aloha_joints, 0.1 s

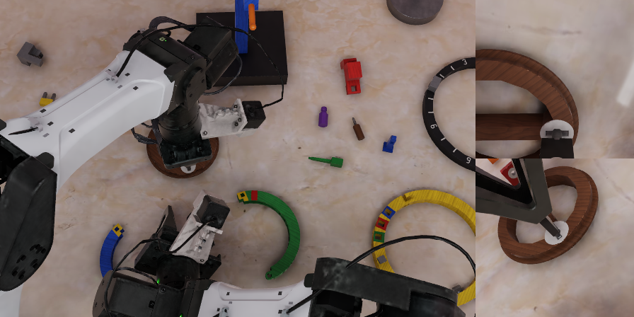R joints 78 123 67 -4 58 88, 232 83 44, 88 7 -46, -18 -86 -48, 34. L joints -35 121 95 -64 1 41, 327 73 64, -1 -2 -100, -97 -25 2, 19. Camera -6 -1 845, 39 0 -92, 0 -100 0
[-0.611, 2.105, 1.654, -1.118, 0.026, 0.716, 0.20, 1.363, 2.152, 1.174, -0.070, 1.004, 1.537, 0.36]

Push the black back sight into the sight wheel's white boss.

[-0.616, 2.091, 1.632, -1.099, 0.017, 0.711, 0.06, 1.363, 2.152, 1.174, -0.070, 1.004, 1.537, 0.36]
